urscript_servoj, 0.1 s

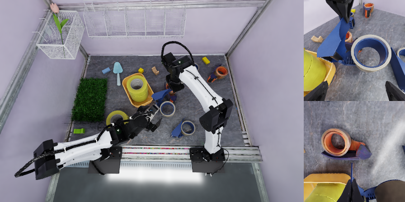R joints 31 120 120 -86 5 97, 362 -102 166, 11 -3 -99, -91 -40 -9, 3. L joints -64 67 36 -3 -21 -5, 205 11 163, 65 -56 -52, -70 -71 -10, 92. Camera 0 0 851, 38 3 -93, 2 -100 -3
servoj([0.5398, 2.0869, 2.0936, -1.4978, 0.0837, 1.6876]) # right
rq_move(247) # right
servoj([-1.1229, 1.1621, 0.6364, -0.0516, -0.3594, -0.0900]) # left
rq_move(0) # left

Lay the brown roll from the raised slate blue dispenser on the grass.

servoj([0.5268, 2.0697, 2.1088, -1.4905, 0.1015, 1.6982]) # right
rq_move(255) # right
servoj([-1.1329, 1.2004, 0.6824, -0.0140, -0.3296, -0.0683]) # left
